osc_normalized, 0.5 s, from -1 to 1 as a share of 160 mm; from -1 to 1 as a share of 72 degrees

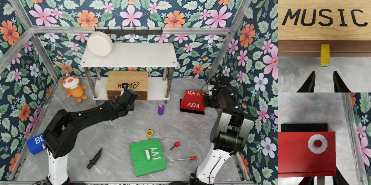R 429 -458 115, 40 -7 -91, -18 -98 0, 31. L 442 24 126, 77 -3 -64, -3 -100 0, 33. Camera -130 -44 883, 64 -1 -76, 0 -100 1

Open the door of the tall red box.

[0.001, 0.002, 0.001, 0.000, 0.000, 0.000, 0.33, 0.000, 0.000, 0.000, 0.000, 0.000, 0.000, 0.29]
